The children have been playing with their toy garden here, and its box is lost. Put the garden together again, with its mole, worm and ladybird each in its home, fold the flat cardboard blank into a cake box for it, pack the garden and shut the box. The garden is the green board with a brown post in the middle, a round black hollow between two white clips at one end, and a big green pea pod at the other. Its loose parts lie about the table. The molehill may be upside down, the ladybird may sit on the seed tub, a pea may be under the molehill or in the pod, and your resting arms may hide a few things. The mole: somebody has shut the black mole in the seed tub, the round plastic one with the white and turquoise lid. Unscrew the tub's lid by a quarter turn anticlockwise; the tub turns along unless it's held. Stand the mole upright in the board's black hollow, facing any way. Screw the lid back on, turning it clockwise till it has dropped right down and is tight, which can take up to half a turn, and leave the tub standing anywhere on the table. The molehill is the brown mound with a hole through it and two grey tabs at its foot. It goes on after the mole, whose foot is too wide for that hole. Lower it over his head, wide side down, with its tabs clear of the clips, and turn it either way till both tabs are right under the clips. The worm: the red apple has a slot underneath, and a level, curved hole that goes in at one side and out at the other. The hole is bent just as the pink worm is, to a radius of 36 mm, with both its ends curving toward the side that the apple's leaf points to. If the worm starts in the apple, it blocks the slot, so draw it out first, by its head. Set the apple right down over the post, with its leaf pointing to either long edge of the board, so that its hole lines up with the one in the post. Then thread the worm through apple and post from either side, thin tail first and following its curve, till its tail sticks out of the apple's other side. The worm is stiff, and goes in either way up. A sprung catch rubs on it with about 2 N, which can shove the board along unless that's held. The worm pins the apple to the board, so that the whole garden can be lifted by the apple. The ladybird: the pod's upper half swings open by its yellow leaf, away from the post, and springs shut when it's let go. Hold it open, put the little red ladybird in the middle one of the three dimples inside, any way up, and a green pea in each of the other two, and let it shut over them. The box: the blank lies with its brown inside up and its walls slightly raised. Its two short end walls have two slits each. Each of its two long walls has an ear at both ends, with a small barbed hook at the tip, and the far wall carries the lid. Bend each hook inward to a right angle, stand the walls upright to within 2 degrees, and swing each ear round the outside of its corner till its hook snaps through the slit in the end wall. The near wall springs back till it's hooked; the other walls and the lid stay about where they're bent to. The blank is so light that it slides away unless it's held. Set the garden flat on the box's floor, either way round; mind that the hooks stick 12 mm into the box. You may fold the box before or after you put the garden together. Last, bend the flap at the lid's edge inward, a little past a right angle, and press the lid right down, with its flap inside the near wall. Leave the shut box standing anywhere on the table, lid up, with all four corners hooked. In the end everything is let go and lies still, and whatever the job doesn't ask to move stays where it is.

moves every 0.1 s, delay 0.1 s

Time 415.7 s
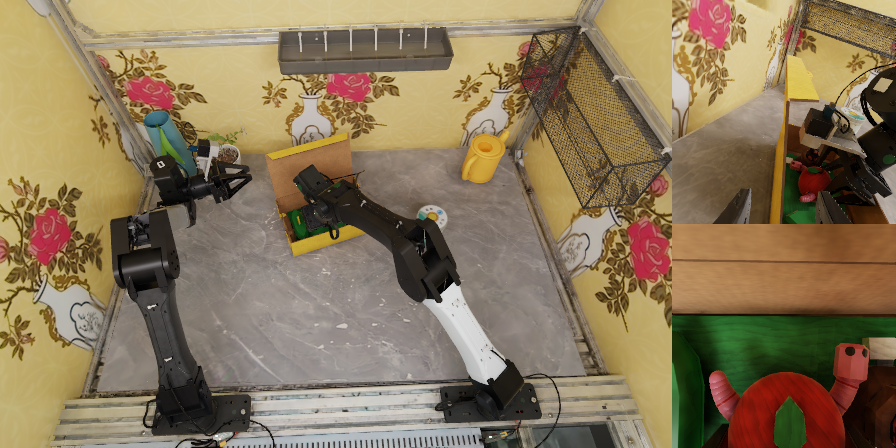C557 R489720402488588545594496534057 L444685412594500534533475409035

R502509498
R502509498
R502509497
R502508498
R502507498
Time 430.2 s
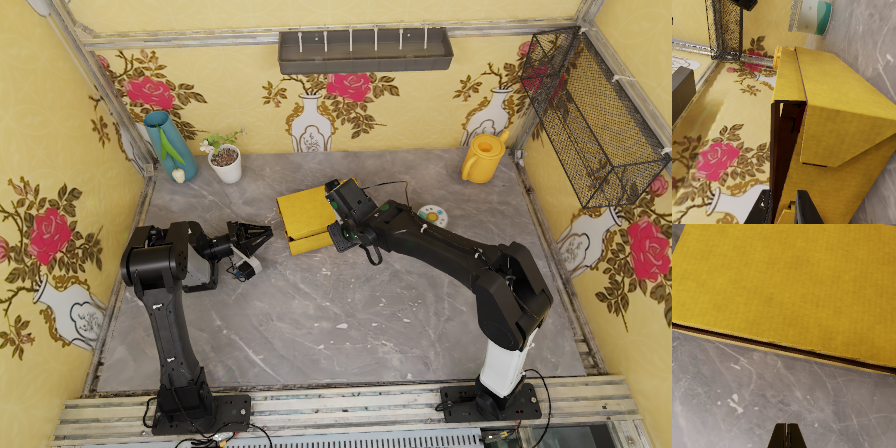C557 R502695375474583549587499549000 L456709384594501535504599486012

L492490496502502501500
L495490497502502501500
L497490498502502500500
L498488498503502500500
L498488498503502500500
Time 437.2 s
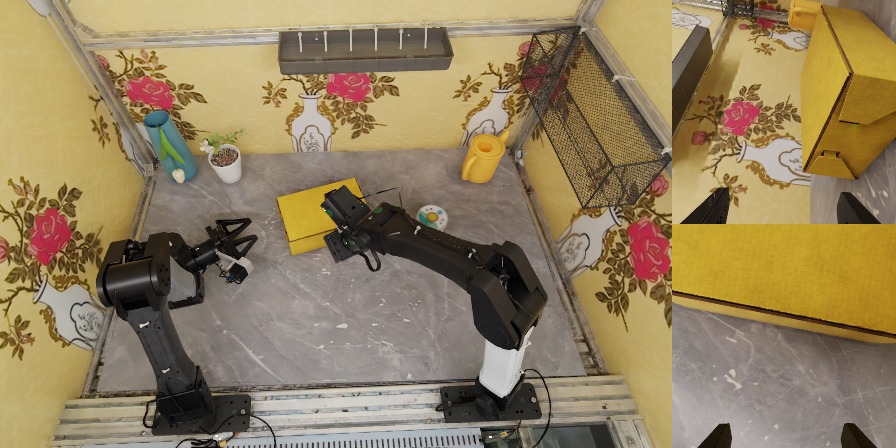C557 R504699369481589542588496547060 L447701380583501556506599489059

R490463502509501508500
R490464502509501508500
R490463502509501508500
R490463502509501508500
R491466502509501507500
R492474504507501506500
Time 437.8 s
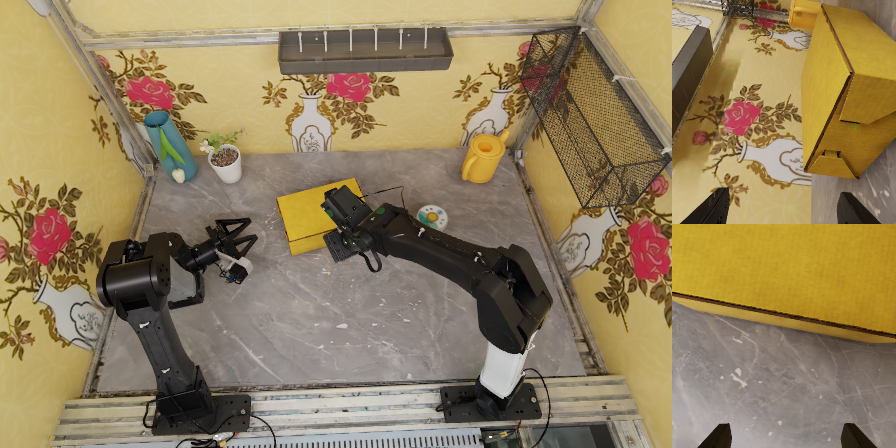C557 R503695368479587545588497547060 L446701380583501556506599489059

R494484505505501504500
R496493505502501502500
R497496504
R497497503
R499500501
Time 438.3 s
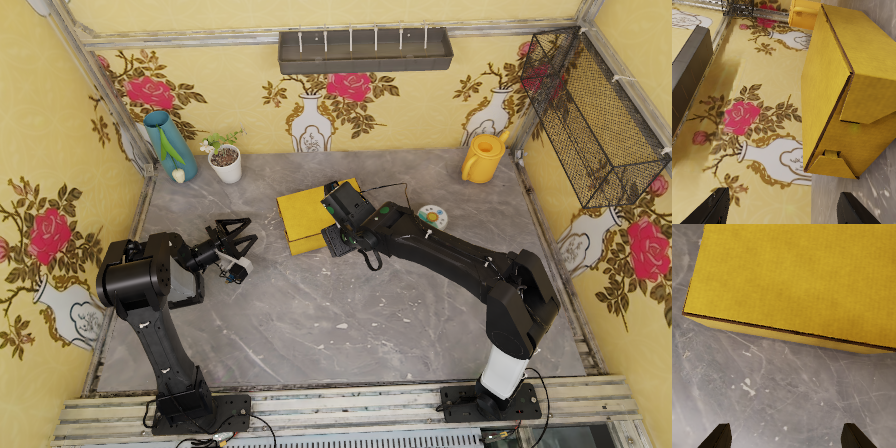C557 R502690369476583549589499546060 L446701380583501556506599489059

R500503500
R500503500
R500503500
R500503500
R500503500
R500503500
R500503500
R500504500
R500504500
R501503499
hold
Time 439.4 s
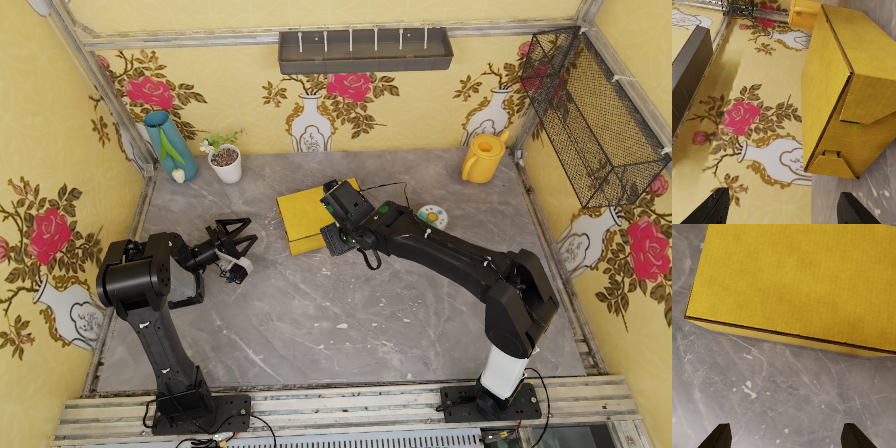C557 R501690370475583550589499546060 L446701380583501556506599489059

hold
hold
hold
hold
hold
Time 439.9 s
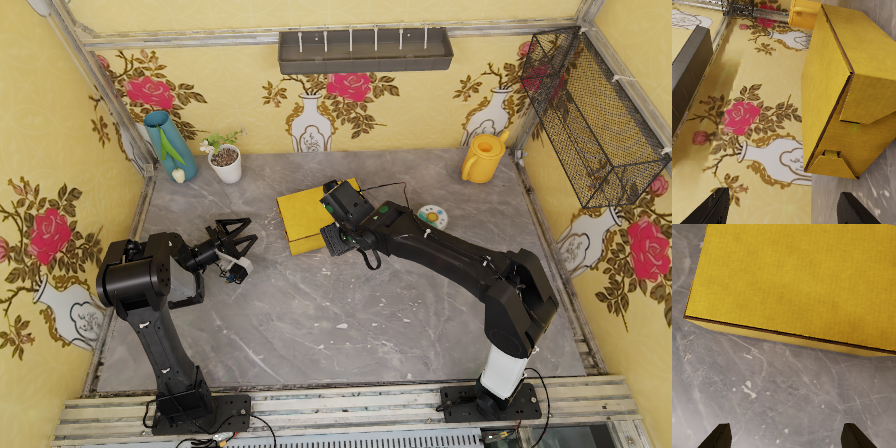C557 R501690370476583549589499546060 L446701380583501556506599489059

hold
hold
hold
hold
hold
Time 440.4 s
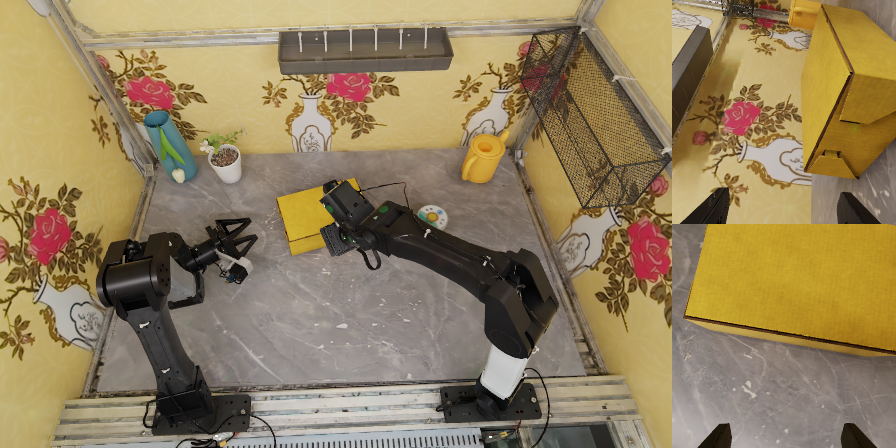C557 R501690370476583549589499546060 L446701380583501556506599489059

done
